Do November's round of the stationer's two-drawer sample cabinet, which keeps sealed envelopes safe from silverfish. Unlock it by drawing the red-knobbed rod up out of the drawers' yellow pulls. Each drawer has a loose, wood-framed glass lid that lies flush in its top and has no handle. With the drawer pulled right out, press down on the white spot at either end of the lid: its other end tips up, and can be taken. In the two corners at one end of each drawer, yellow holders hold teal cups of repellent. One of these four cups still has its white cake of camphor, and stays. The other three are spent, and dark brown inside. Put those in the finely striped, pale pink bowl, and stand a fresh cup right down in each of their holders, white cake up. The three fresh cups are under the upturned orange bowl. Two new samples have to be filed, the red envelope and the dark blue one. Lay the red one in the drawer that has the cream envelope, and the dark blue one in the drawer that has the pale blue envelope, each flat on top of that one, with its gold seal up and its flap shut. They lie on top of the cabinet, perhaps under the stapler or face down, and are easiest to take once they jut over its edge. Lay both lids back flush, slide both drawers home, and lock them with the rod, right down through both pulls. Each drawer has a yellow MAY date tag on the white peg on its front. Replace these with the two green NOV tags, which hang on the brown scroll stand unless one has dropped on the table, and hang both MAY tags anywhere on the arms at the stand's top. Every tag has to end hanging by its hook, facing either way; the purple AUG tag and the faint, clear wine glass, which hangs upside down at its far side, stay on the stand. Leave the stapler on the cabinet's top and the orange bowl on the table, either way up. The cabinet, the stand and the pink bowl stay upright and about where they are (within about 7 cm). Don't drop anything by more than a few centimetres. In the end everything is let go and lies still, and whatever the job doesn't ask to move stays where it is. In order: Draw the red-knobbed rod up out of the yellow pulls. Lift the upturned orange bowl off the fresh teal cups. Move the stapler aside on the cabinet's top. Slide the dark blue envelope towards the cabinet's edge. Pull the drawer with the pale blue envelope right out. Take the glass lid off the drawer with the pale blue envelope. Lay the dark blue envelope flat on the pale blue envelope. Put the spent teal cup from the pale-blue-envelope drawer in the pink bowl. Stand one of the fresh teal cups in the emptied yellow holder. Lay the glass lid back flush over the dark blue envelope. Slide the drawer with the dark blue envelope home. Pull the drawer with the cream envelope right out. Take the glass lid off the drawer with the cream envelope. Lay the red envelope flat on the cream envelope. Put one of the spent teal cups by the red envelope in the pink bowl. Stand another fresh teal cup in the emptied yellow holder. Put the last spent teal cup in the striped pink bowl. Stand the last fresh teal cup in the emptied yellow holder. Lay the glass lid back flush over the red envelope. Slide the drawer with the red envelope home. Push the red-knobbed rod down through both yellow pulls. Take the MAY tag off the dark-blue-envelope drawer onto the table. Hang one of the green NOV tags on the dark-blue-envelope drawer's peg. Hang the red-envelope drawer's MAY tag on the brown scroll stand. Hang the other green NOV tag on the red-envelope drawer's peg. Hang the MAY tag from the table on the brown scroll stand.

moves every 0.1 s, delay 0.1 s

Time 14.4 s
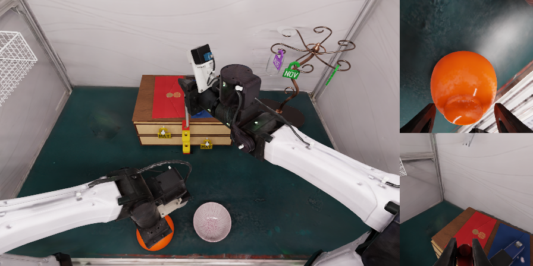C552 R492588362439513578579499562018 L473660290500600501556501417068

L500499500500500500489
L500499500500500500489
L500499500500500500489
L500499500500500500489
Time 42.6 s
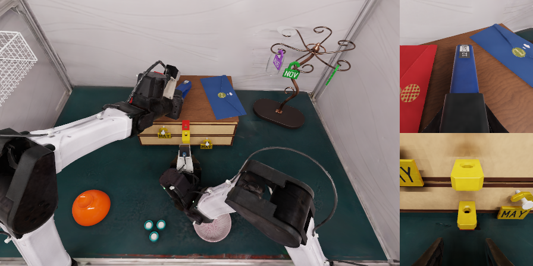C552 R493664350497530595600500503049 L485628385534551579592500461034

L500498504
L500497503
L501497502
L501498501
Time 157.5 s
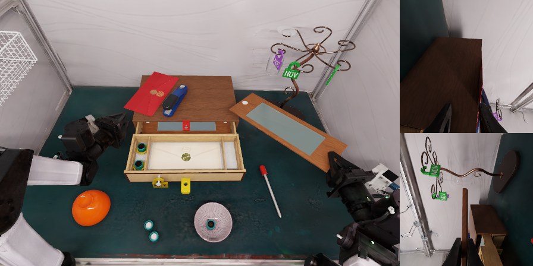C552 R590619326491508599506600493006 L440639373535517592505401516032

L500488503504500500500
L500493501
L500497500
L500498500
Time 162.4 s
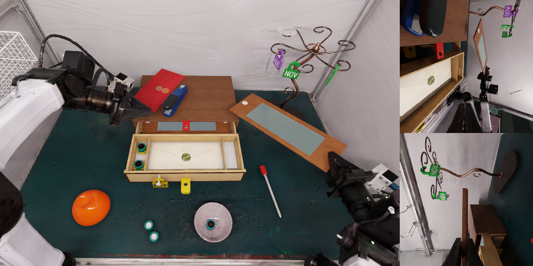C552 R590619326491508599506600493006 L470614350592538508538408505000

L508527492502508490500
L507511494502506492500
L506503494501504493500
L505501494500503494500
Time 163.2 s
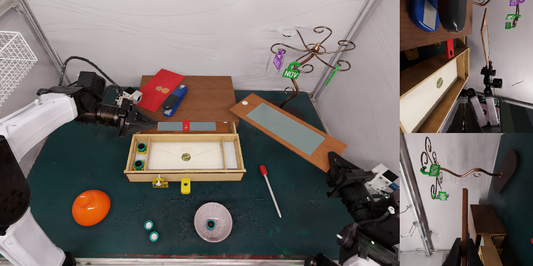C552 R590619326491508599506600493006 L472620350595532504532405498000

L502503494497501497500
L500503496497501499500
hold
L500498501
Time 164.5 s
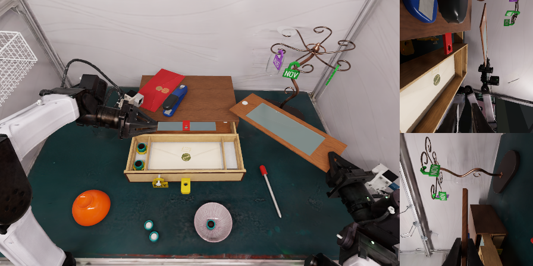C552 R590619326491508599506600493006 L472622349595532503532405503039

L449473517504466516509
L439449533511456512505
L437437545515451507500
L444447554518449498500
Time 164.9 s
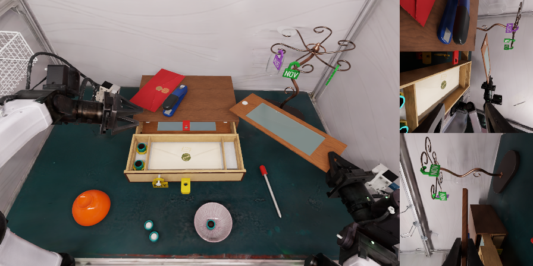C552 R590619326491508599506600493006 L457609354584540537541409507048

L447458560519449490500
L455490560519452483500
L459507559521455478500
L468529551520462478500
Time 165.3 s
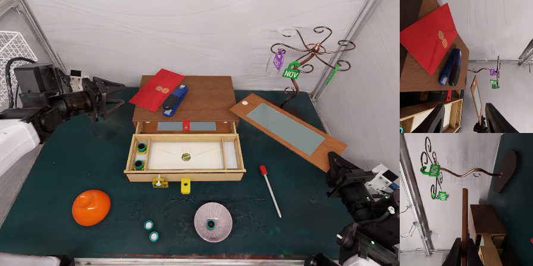C552 R590619326491508599506600493006 L448607367566530569531406512048

L474541546519468478500
L483544537517475481500
L486538528515479484500
L487513519516484489500
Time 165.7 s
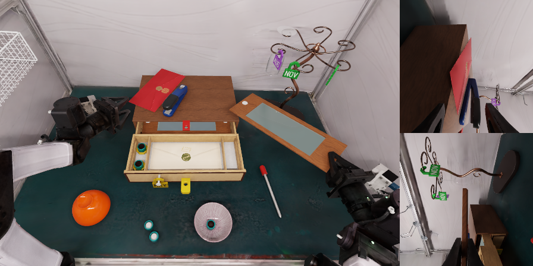C552 R590619326491508599506600493006 L444636379549520585511402517048

L487493512516487492500
L488479507515490495500
L490480502511492496500
L492486500507494497500
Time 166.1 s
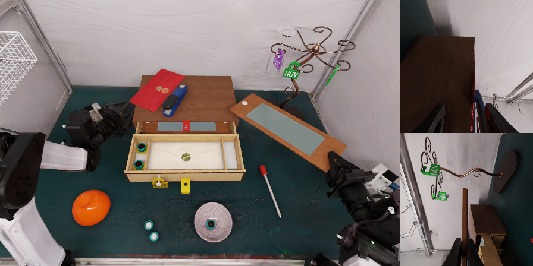C552 R590619326491508599506600493006 L442636383544510590505400508048

L493491499505495498500
L493494498504495498500
L493495498504495498500
L494496498503496499500
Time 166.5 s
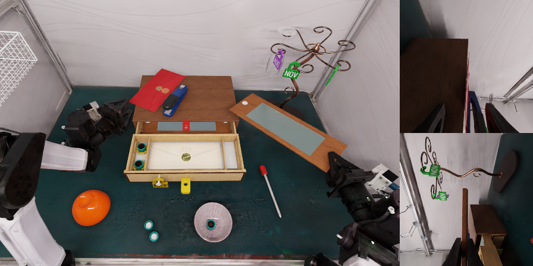C552 R590619326491508599506600493006 L441635383542507591504400506048

L496496500502497499500
L498497500
hold
hold
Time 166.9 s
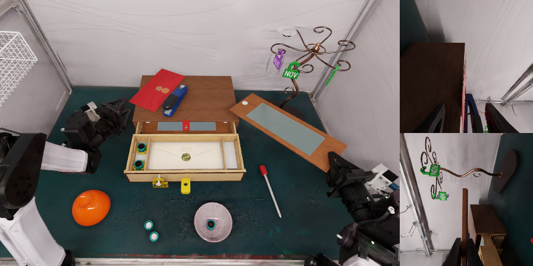C552 R590619326491508599506600493006 L440634383539504592502400504048

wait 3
L503500504
L505500508
L507500514
L507500519
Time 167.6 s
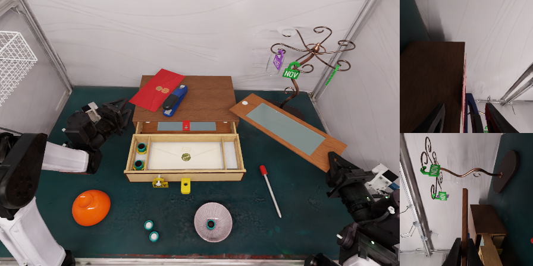C552 R590619326491508599506600493006 L442634383540504592502400504048

L506500521
L505501519
L504503516
L503503515
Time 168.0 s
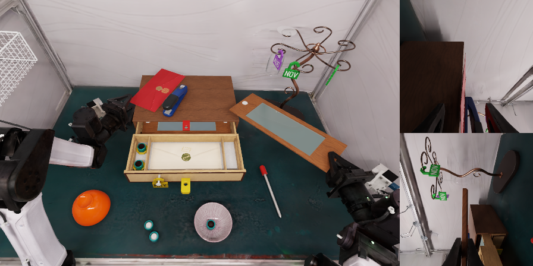C552 R590619326491508599506600493006 L444634388540504592503400503048

L501503511
L500501509
L499500506
L499500506
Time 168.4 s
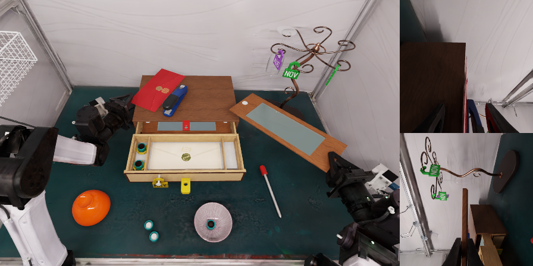C552 R590619326491508599506600493006 L445635390540504592503400504048

L499500506
L499500506
L499500505
L499501502
hold
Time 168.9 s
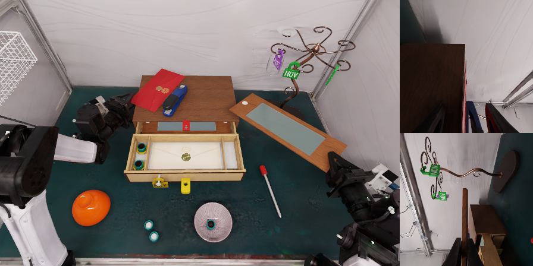C552 R590619326491508599506600493006 L445635391540505592503400504048

hold
hold
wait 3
L500499500500501500492
L500499500500501500492
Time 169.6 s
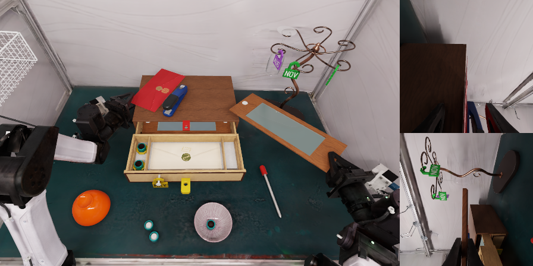C552 R590619326491508599506600493006 L445635391540505592503400504045

L501499500500501500484
L502499500500501500484
L501499500500501500484
L500499500500500500484
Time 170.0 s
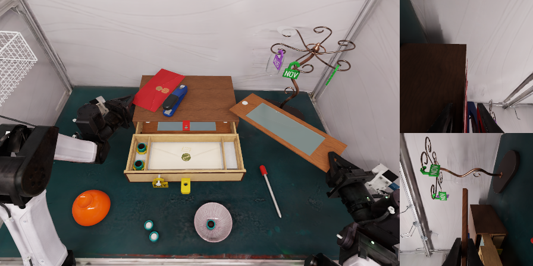C552 R590619326491508599506600493006 L445635391540505592503400505023

L501499500500500500486
L501499500501501500489
L500499500501500500492
hold
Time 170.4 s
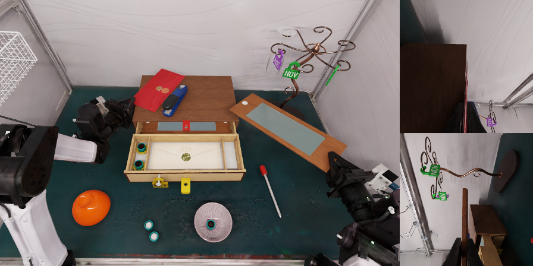C552 R590619326491508599506600493006 L445635391540505592503400504002

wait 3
L500497499
L500492499500500499500
L500488497499501499500
L500485495
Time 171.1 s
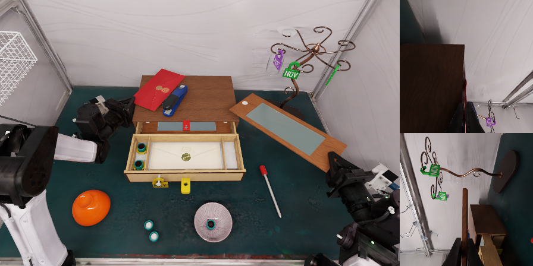C552 R590619326491508599506600493006 L445634391540504592502400504001

L500478488494503501500
L501474481490505503500
L505454476488511508500
L506440475488514512500
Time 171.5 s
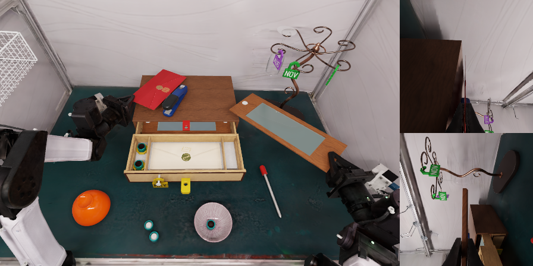C552 R590619326491508599506600493006 L446627388543511589504401511002

L510430471487520515499
L516428465485525517499
L525436452484532519499
L532444442484538519499
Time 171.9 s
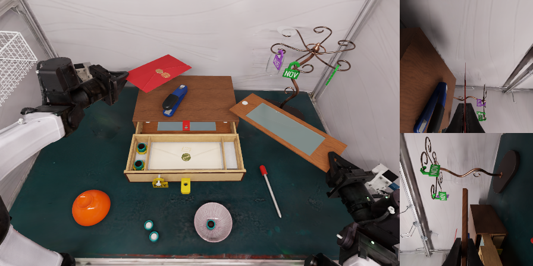C552 R590619326491508599506600493006 L449596383558522579522403510002

L539472433486543516499
L543495429489546512499
L544541434487544506499
L541567440486542501499
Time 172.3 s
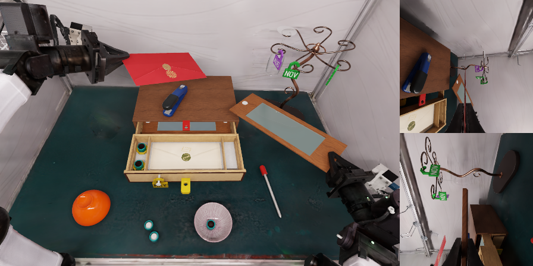C552 R590619326491508599506600493006 L460583368579534551540408501002

L536579447488536496499
L529578454491531492499
L521568463494524491499
L516556472497518490499
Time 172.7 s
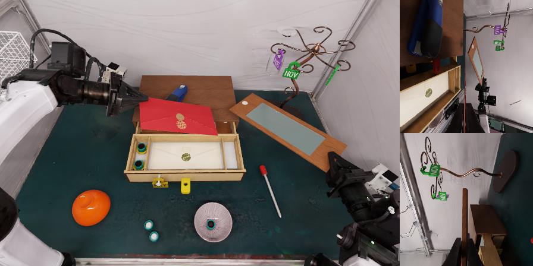C552 R590619326491508599506600493006 L468607357590538522538408503002

L511535481500513491499
L508521486501510492499
L506506491502507494499
L505500491502505495499
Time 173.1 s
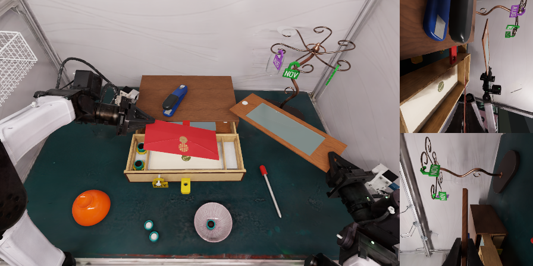C552 R590619326491508599506600493006 L470621353594534510534406503002

L504498490500503496499
L504499490499503496499
L503498490499503497499
L503497491499503497499
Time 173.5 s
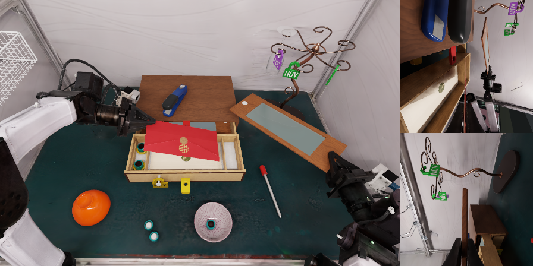C552 R590619326491508599506600493006 L471621352594532510532405500002

L503498491498502497499
L502498493498501498499
L501498495
L500495498
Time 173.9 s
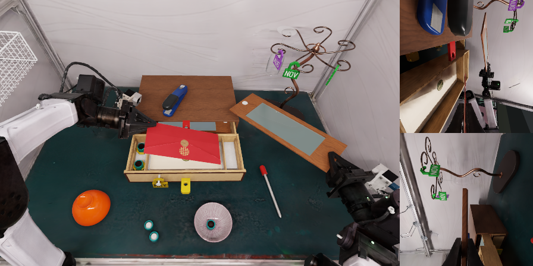C552 R590619326491508599506600493006 L471622351595530507530405501002

L500494499
L500495499
L500496500
hold
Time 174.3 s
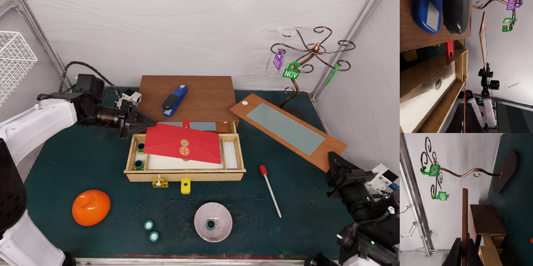C552 R590619326491508599506600493006 L471621350595530507530405501002

hold
hold
hold
L502507501501500502499
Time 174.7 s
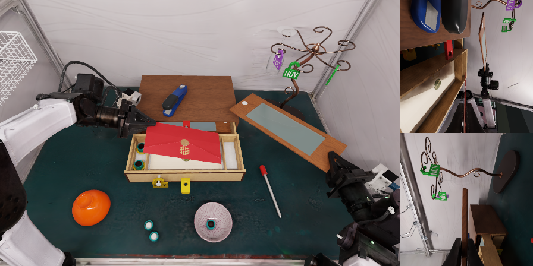C552 R590619326491508599506600493006 L472621350595530507530405501002

L504513501502500503499
L505518500502501504499
L505521500502500505499
L504520502502499505499
L502521503501499504499
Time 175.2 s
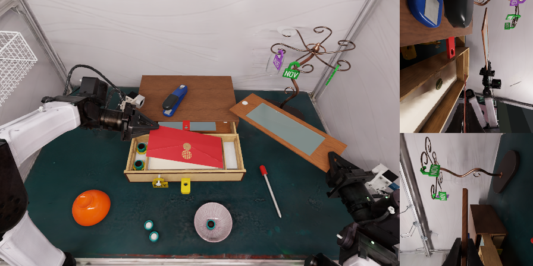C552 R590619326491508599506600493006 L474625348595531506531405500002

L501519504501499503499
L500517504501499503499
L500516504500499503499
L499514504499498503499
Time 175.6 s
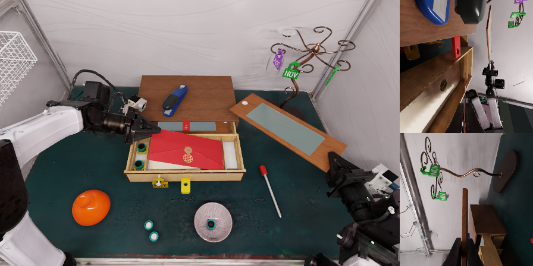C552 R590619326491508599506600493006 L474627348595531506531405499002

L498515503498498504499
L497518502497498506499
L497518502497498511539
L497518502497498515539
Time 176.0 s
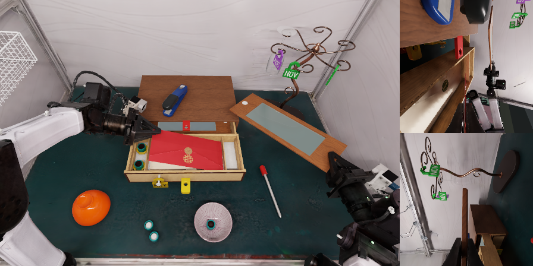C552 R590619326491508599506600493006 L474628348594533506533406500016

L498516503498498519524
L498513506499499522500
L496514505499499524500
L495516504499499525500
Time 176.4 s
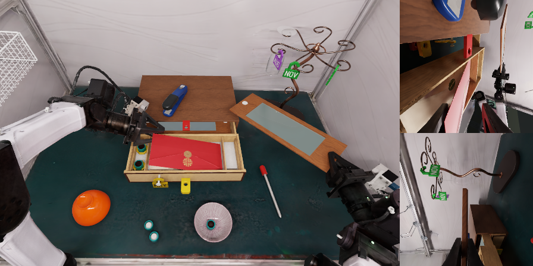C552 R590619326491508599506600493006 L476628348588547506547412500040

L494519503497499525500
L494520502497499525500
L493517504498499523500
L492516503499500520500
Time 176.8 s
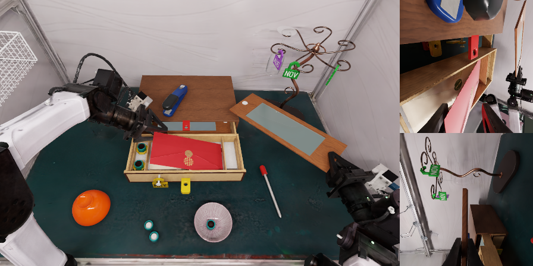C552 R590619326491508599506600493006 L476629348577563506563423500040

L484516503498500515500
L479516503498500511500
L475514501497500508500
L472511501497499507500
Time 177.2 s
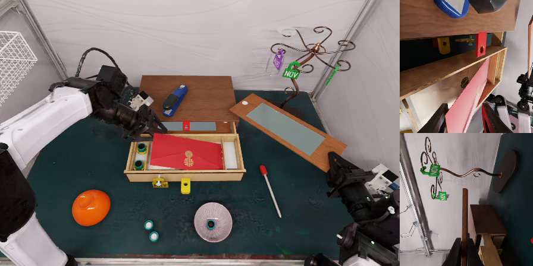C552 R590619326491508599506600493006 L474630346572569504570428499040

L470503502497500506500
L470497501498501507500
L472487504505507510500
L472484505511511513500
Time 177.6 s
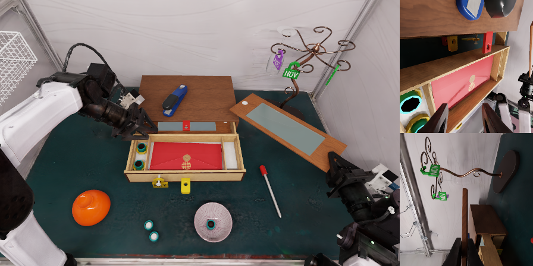C552 R590619326491508599506600493006 L467626347570571505571430498040

L477495503517521520500
L480509499520529525500
L482521497521535530500
L483525497522539532500
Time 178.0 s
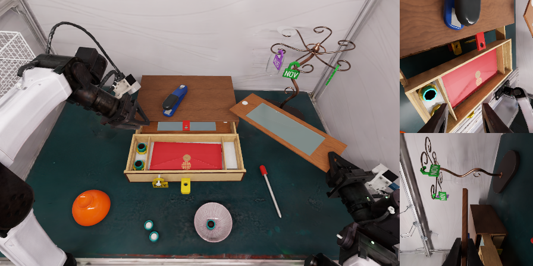C552 R590619326491508599506600493006 L463621348559580508578446467040

L484523498522543532500
L482520500522544532500
L481519502521545532500
L481519502519546533500
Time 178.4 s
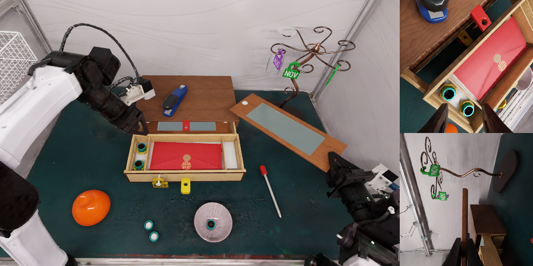C552 R590619326491508599506600493006 L462625346540591508565478427040

L482517502517546532500
L483516502515545532500
L484514502512540529500
L485513501509535526500
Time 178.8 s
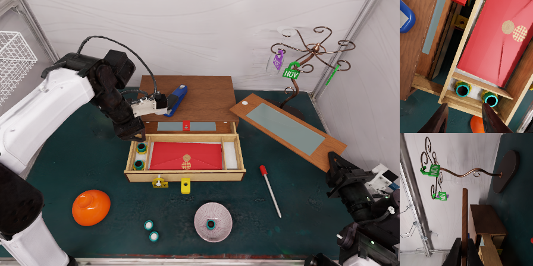C552 R590619326491508599506600493006 L461627345520597511529505404040

L485512500506526521500
L486511500504518516500
L488508501502511512500
L490504503502506508500
